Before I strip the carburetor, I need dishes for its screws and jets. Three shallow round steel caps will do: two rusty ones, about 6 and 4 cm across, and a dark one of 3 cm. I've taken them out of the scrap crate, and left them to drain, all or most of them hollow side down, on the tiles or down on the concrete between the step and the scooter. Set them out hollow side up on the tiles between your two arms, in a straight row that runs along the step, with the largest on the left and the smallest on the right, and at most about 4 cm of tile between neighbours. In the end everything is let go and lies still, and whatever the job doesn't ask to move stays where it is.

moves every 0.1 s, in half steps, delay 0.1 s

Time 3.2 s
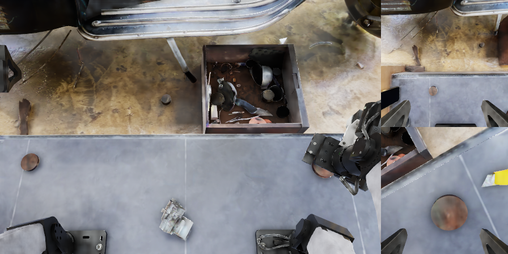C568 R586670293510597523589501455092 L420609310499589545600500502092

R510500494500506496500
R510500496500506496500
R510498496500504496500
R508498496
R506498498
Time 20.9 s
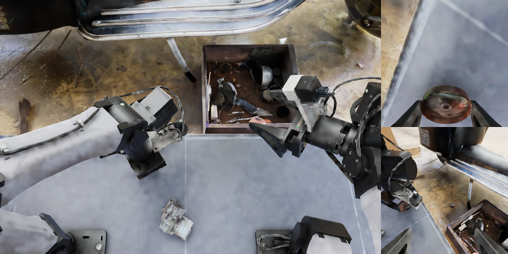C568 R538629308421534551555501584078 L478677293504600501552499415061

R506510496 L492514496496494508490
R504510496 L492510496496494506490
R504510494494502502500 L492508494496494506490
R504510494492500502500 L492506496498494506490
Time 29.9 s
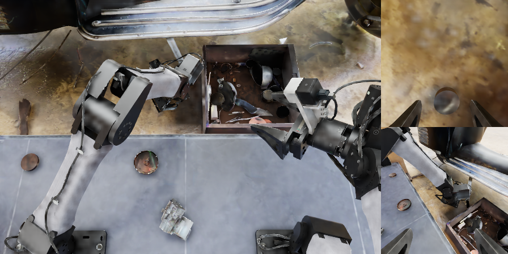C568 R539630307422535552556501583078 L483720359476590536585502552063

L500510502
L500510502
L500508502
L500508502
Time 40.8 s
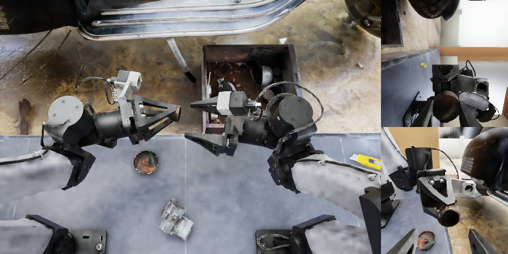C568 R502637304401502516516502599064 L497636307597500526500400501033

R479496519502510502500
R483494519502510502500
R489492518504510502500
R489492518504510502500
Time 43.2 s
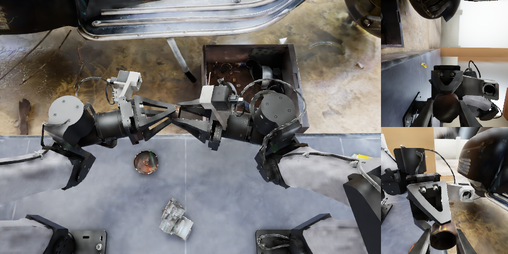C568 R496636307402501520520501598030 L496636307596501527500400501033

L500500500500500500520
L500500500500500500520
L500500500500500500514
hold
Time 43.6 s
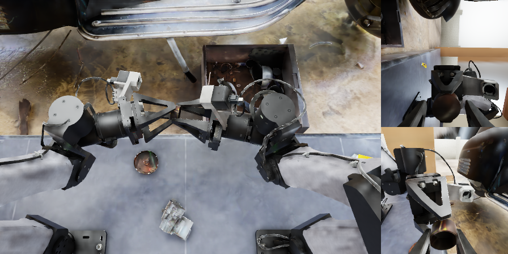C568 R496636307402501520520502598030 L496636307596501527500400501051

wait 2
R510502498498500496490 L488502495500500504500
R520504495496502490490 L476502493500500510500
R535510490491504478490 L451508486499502522500
R545518486487504467490 L429522479497504532500
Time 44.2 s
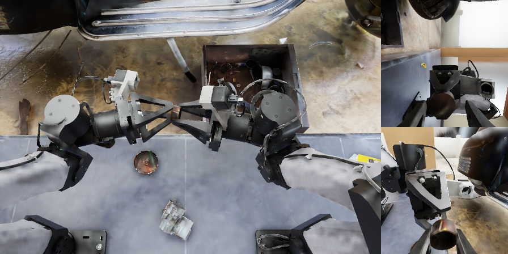C568 R498635306402504521521501598030 L493634307596502528503400499051

R536526492487504471490 L447532480493506528500
R524546491480504465490 L447552472484510533500
R517564489474504459490 L443572467478512541500
R514550491480504465490 L449560468482510533500
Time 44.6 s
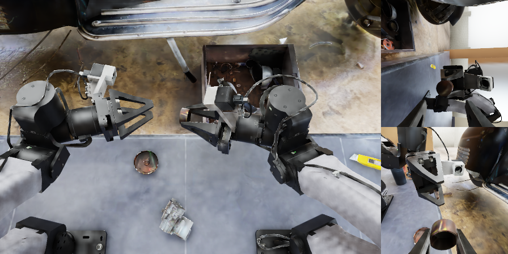C568 R502638305405520523524504597030 L483634307594517530518402498051

R513544489484506463490 L444558459484512535500
R511548480482506459490 L438568451480514539500
R509538482486504465490 L452554454483512529500
R513538485486504463490 L448558452483512531506
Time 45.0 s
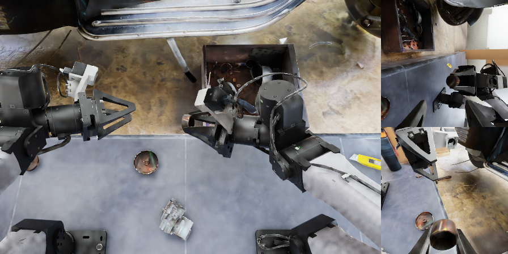C568 R503643304410538524528506596030 L472637308589534531536407498051

R515542483484506459490 L440568445478512537506
R513534485485504467490 L452554458483510529500
R513536483486504463490 L444552457484510533500
R517542483484506459490 L440556451482510537500
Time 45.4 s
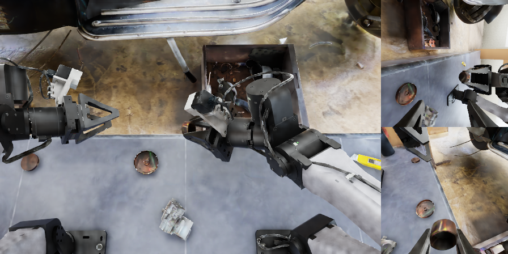C568 R504647303419553524532507595030 L463643304583548528550413499056

R511532484485504467490 L452546458483510529500
R515540485484506463490 L444546459482508533500
R519548485480508459490 L438548455480510537500
R515538487483506467490 L452540462481508529500
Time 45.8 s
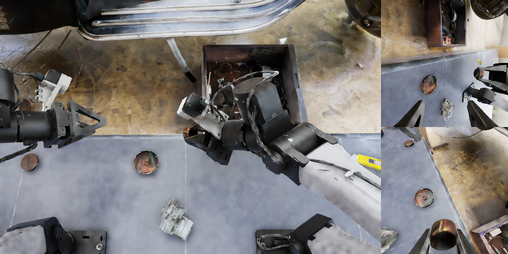C568 R504651300430568522535506593030 L454647302573563527565424500056

R515538485482506463490 L444544459481508531505
R519542483480508459490 L438548455480508535505
R515534485481508467490 L450540460481506527500
R519538483482510463490 L442540461481506531500
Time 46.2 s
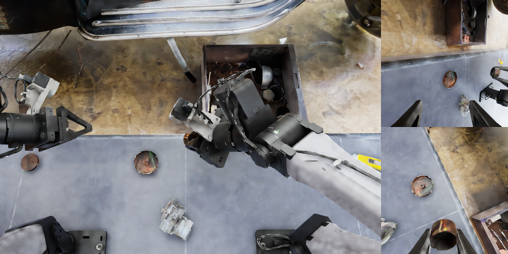C568 R505656299443580519537505593030 L443651300561575527577437501061

R523542481480512459490 L438542459480508535500
R517534485481510467490 L450536462481506525500
R521536483480510463490 L444540459479506529500
R525538479480512459490 L436542459478506533500
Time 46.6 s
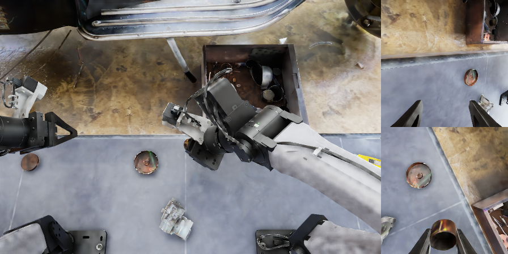C568 R506660298457589516541504591030 L434655299548584525587450502061

R519532481482510465490 L450536462479506525500
R523536477480510461490 L442538461481506529506
R527538477478512457490 L434540463480506533506
R525532481482510463490 L447536468483506527500
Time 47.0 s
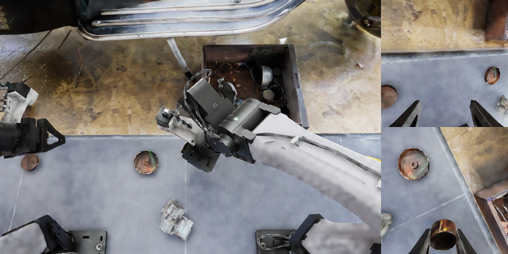C568 R506663296470595511543503590030 L426658296535591522593463503065

R527538479482510463490 L443538469485506529500
R531540477484512465490 L443540471485506529500
R527542479483510467490 L443540471485504529500
R527544481485508471490 L449542470485504525500
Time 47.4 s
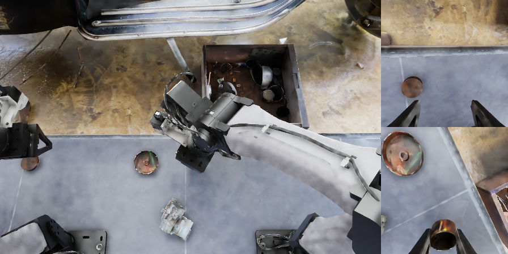C568 R506669295485599507547501588030 L416660294518596520598480503066

R525538485487508475490 L459542470485504521500
R521532487489506479490 L469542469485504515500
R519528487489506481490 L475538471485504513500
R519524487489504483490 L479536473485504511500
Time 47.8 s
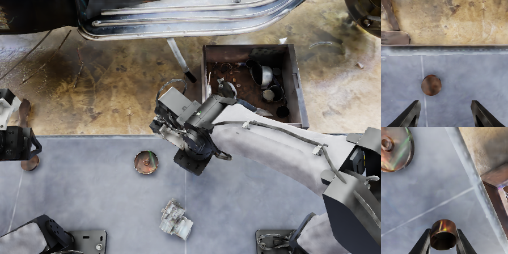C568 R507673295492600505548500588030 L410662294510598519599490503066

R519524487491504484490 L483534473486502509500
R519522487491504486490 L487534473486502507500
R519522487491504486490 L487534471486502505500
R519522487491504486490 L487534471486502505500
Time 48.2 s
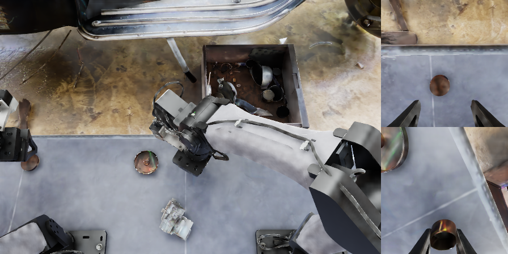C568 R507676294495600503549499587030 L407663293504598519600496502066

R517522489491504488490 L489534471486502505500
R515518489493504488490 L495534472486502503500
R515514489492502490490 L499532474488502501500
R512512491492502492490 L501530474488502499500
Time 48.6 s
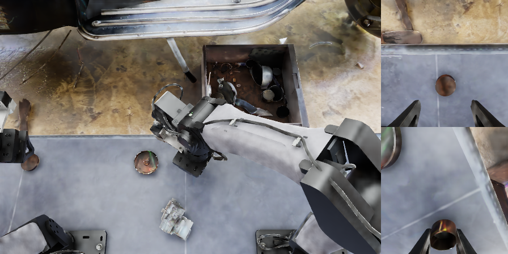C568 R508677294498600502549499587030 L405664293500598518600499502066

R512510491492502492490 L503528474488502499500
R512510491492502492490 L505526476488502497500
R512510491492502492490 L505526474488500497500
R514508491494502492490 L505522478488500497500
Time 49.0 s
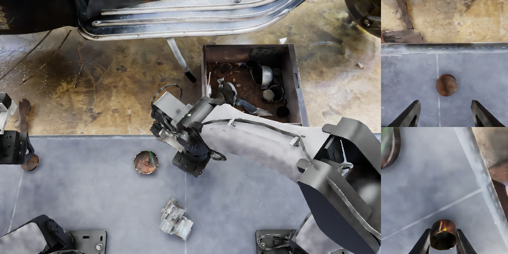C568 R508678294498600502550499587030 L405665292500599517600499502066

R512504491494502494490 L503516486492500498500
R512500493496502496490 L502510492494500498500
R508500494 L502506494
R506500496 L502502496
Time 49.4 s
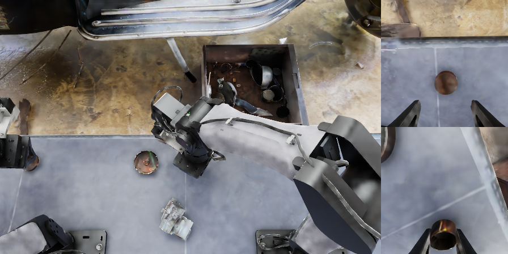C568 R509679293500600500550500587030 L405667290501599514600499502066

R504500498
hold
hold
hold
R500500498500500500518 L502510500
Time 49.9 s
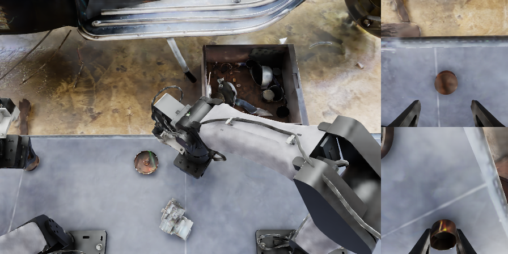C568 R509679293501600500550500586030 L405667290501599514600499502066

R500500498500500500518 L502518502
R500500500500500500513 L502532502
L500540508
R500486500 L495538512
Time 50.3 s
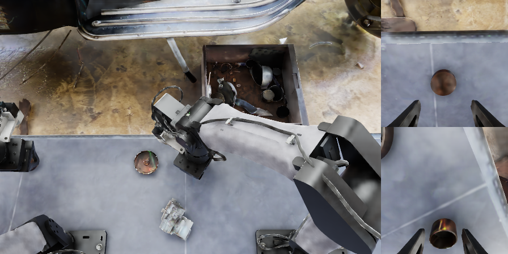C568 R509679293501600500550500586047 L406672288503599510600497502066

R500474500 L493532516506500504500
R500454500 L491520518508500504500
R496442504 L491512518508500504500
R496438502 L493508516506498504500
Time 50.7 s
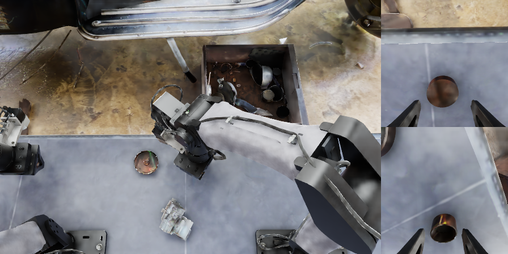C568 R510676293503600498550500586047 L406677288503599510600497502066

R500442500 L495506512506500504500
R502450498 L496506510
R502464498 L498504508
R500466500 L496502510
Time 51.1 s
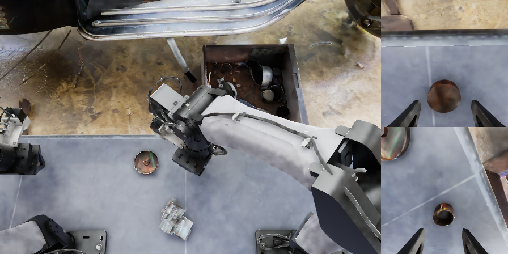C568 R509670293502600498550500586047 L406678289502599512600498502066

R500466500 L496502510
R498462502 L498504508
R496460504504500504500 L498506508
R496464504 L498506506
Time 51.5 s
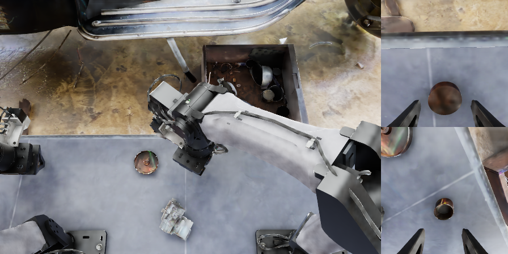C568 R510667293503600498550500586047 L406678289502599512600498502066

R496470504 L498504508
R498478502 L498504508
R498480502 L498504508
R496480502504500504500 L498502506
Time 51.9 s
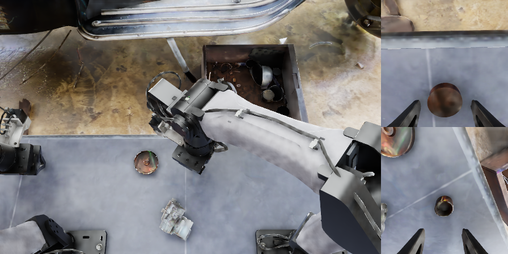C568 R510666293504600497550500586047 L406679289502599512600498502066

R496480504504500506500 L498500506
R496482504504500506500 L498500508
R496488502 L498500508
R498496500 L498500506
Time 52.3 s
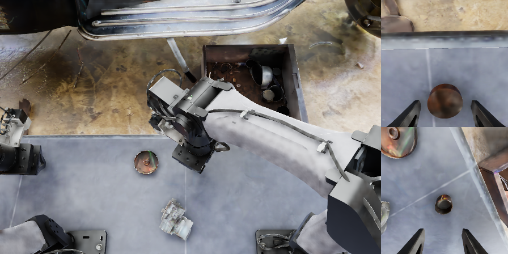C568 R509664293501600499551500586047 L405679289501599513600499502066

hold
hold
hold
hold
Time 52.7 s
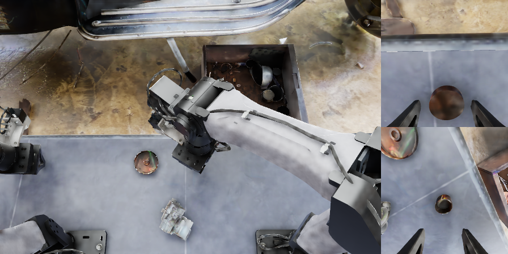C568 R509664293501600499551500586047 L405679290501599513600499502066

L502500500498498498465
L502500500498498498465
L502500500500498500482
L500498500500500500492
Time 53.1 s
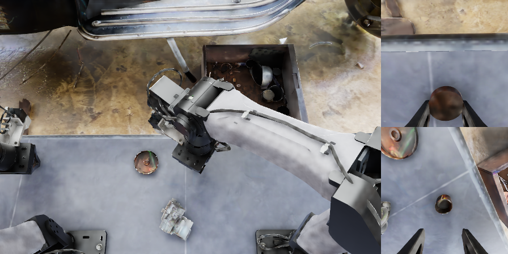C568 R509664293501600499551500586047 L405680290501599513600499502040

L502498500500500500492
L502498500500500500492
R502500502502498502500 L502484500500500496490
R504496502502498506500 L502470500500500492490
R508490504505496514500 L514446505501502484490
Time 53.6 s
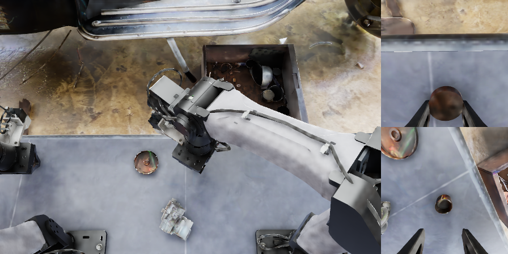C568 R509663293501600500550500586047 L405679290501599513600499502040

R514488507507494522500 L526424507501502474490
R517484513509490532500 L554422510502502462490
R515480519510488541500 L582430506502504452490
R503486516509488532500 L576452497500504458490
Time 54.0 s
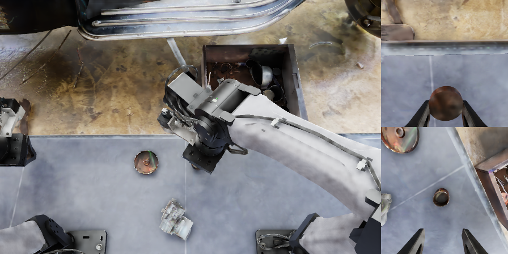C568 R514660293492600503549502587047 L407671292508599513600492502040

R497484516510486537500 L588456500498502456490
R495482516512484541500 L596454506500500452490
R499486514510486537500 L584454510502500458490
R499478518512484541500 L588454510502498454490
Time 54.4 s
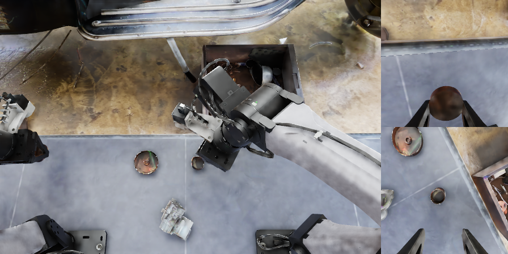C568 R517657294476597506546506588047 L417667293525596512597475500040

R495476520514482545500 L594450512500498450490
R497482516512484539500 L586454512500498454490
R495476516514482541500 L590450512500498452490
R493470518516480545500 L596446512500496450490
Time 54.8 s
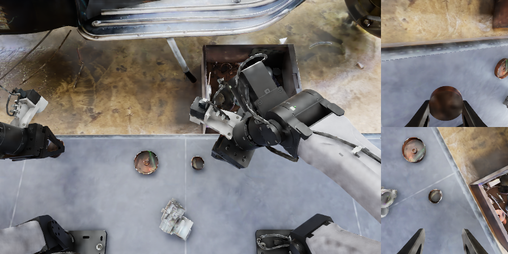C568 R520653296458590510542509590047 L429664295542590512591458499040

R495476516514482541500 L584450512500496454490
R495472516516480543500 L587446514500496450490
R495468514518478547500 L591442516500496448490
R495472514516480541500 L583446514500496454490
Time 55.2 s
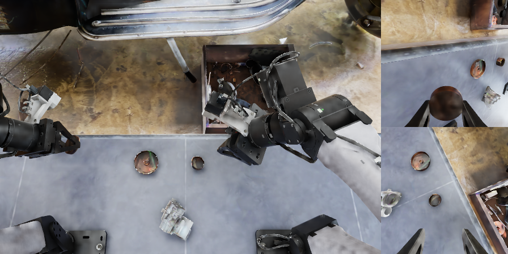C568 R523650298444582512537512592047 L439661296555583511584445499040

R489470514518480545500 L587442514500496450490
R483466511520478547500 L591442516500496448490
R485472511518482543500 L579446516500496452490
R479468513520482545505 L583446520502496450490
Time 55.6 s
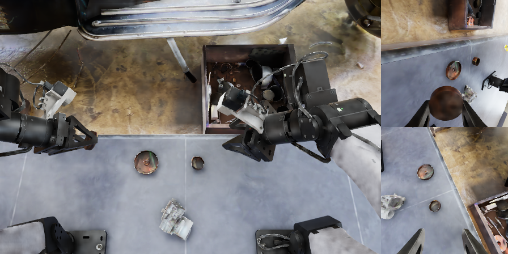C568 R525646300429569513530514594047 L452656297570571509571430499040

R471468513522480549505 L587446522502494446490
R473472513520484543500 L577452518502496452490
R467472515520484545505 L579450518502496450490
R461472518520484549505 L583442524504496446490
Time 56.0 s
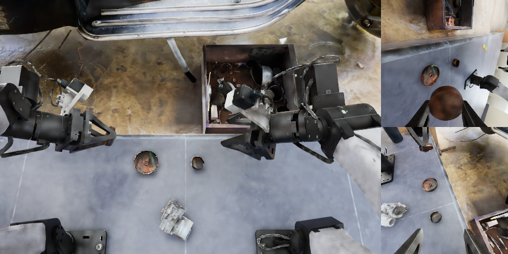C568 R522643301417555512523513597054 L463652299580559509559419502040

R465478518518486543500 L573444521506496452490
R463478520516486545506 L577436524510498448490
R459474522518486549506 L581428528512496447490
R463476518514488543500 L571432523512500451490
